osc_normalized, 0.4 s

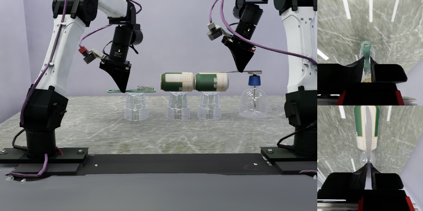R 386 -237 173, 13 35 -93, 99 3 14, 10. L 383 161 106, 5 26 -96, 100 3 6, 17. Camera -705 46 303, 97 -1 -23, -1 -100 0

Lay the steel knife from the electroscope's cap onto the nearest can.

[-0.006, -0.001, -0.009, -0.001, 0.008, 0.000, 0.01, -0.012, 0.003, -0.012, -0.011, 0.003, -0.003, -0.21]
